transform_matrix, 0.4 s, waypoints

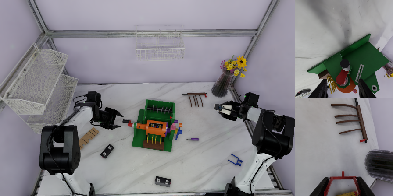R 468 -400 61, 66 32 -68, 75 -25 62, 43. L 373 194 101, 23 -63 -75, 81 -29 50, 51. Camera -116 60 878, 64 -2 -77, -2 -100 0
right matrix: -0.028 0.747 0.664 0.468 0.915 -0.249 0.318 -0.400 0.403 0.617 -0.676 0.061; gripper: 0.043
left matrix: 0.533 0.814 0.232 0.373 0.723 -0.295 -0.625 0.194 -0.441 0.501 -0.745 0.101; gripper: 0.051

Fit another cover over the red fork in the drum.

right matrix: 0.179 0.797 0.576 0.481 0.849 -0.421 0.320 -0.340 0.498 0.432 -0.752 0.097; gripper: 0.000
left matrix: 0.730 0.641 0.236 0.347 0.643 -0.530 -0.552 0.206 -0.229 0.555 -0.800 0.114; gripper: 0.052
